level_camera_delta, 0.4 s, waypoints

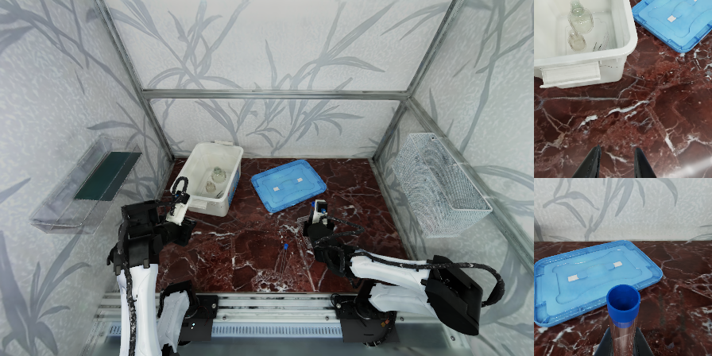R 180 714 428, 2 26 97, 100 0 -2, 14. L -249 632 340, 24 71 67, 94 1 -35, 26. Camera 884, 0 77 64, 100 0 0

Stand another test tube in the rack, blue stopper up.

R501525500500499500496 L501501499499500499500
